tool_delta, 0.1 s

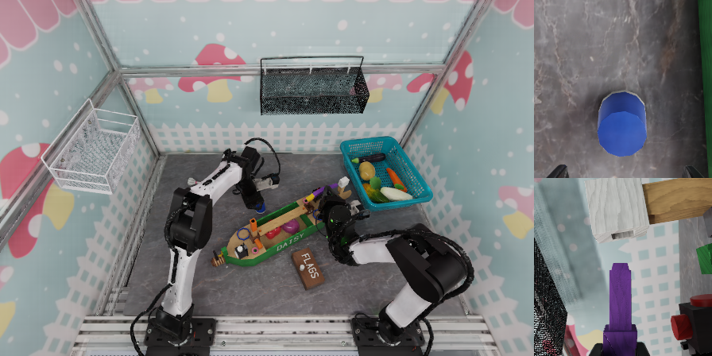R 208 720 523, 1 9 100, -16 98 -9, 16. L -45 811 543, 25 96 9, 34 0 -94, 65. Camera 886, 0 78 63, 100 0 0

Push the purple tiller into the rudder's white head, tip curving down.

R504499502500500500484 L500500500500500500501
